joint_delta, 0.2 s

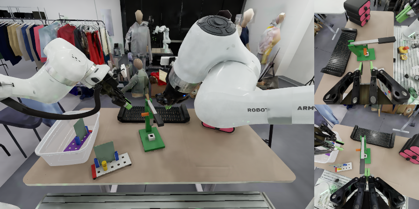R joints 36 -32 14 -140 -17 138 45, 360 -48 309, 55 16 -82, 27 -96 0, 0. L joints -4 -23 -16 -138 -53 129 85, 445 124 260, 17 -64 -75, -96 -27 0, 30. Camera -118 11 589, 86 -3 -50, -2 -100 2

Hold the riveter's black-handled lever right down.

R505490493495506493491499 L501493504499504492497499
